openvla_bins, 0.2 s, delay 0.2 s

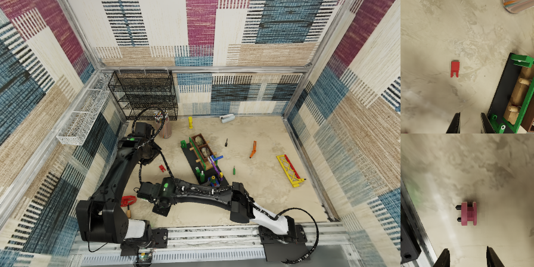R -168 328 769, -24 55 80, 27 -76 59, 38. L -223 105 815, 3 27 96, 68 -71 18, 20. Camera 889, 0 -63 -78

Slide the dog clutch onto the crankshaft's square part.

127 128 129 128 128 129 105 128 128 128 128 128 128 55
